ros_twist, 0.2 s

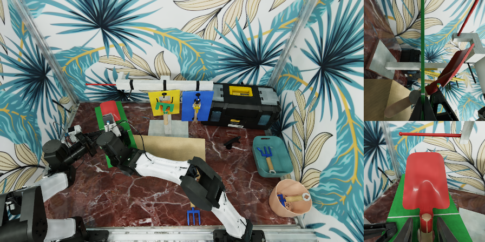R 372 202 245, 91 35 -21, 35 -94 0, 33. L 360 252 221, 78 -63 -3, 3 -2 100, 4. Camera -108 -64 896, 62 -2 -78, 0 -100 2

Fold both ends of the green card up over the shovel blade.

right_twist: {linear: {x: -0.038, y: -0.018, z: 0.005}, angular: {x: -0.03, y: 0.01, z: -0.03}}
right_gripper: {position: 0.034}
left_twist: {linear: {x: 0.000, y: 0.000, z: 0.000}, angular: {x: 0.00, y: 0.00, z: 0.00}}
left_gripper: {position: 0.000}
